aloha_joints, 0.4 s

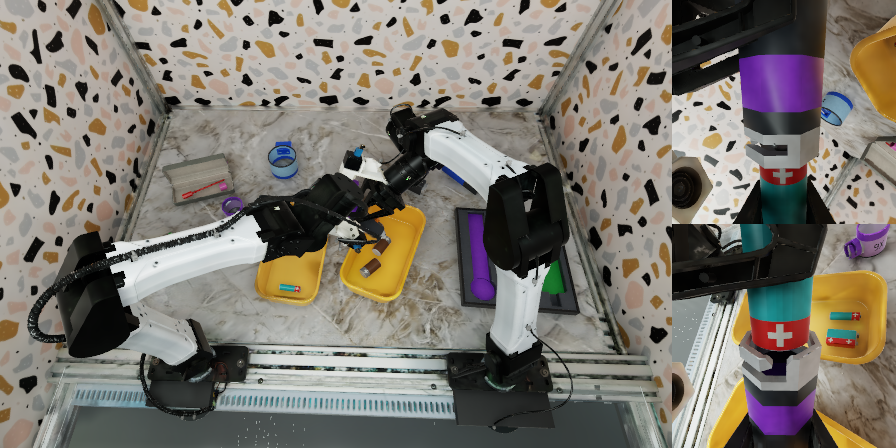R joints 26 116 96 -72 -52 -62, 286 -21 160, -36 70 -62, 91 11 -39, 35. L joints -57 84 64 -27 -42 95, 300 52 218, 84 -5 -55, -37 69 -63, 26. Camera -136 0 842, 50 3 -87, 3 -100 -2
[-1.000, 1.464, 1.112, -0.478, -0.738, 1.667, 0.27, 0.447, 2.024, 1.677, -1.257, -0.904, -1.086, 0.37]

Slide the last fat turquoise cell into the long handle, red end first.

[-1.013, 1.486, 1.117, -0.468, -0.746, 1.653, 0.12, 0.446, 2.020, 1.675, -1.258, -0.902, -1.085, 0.23]
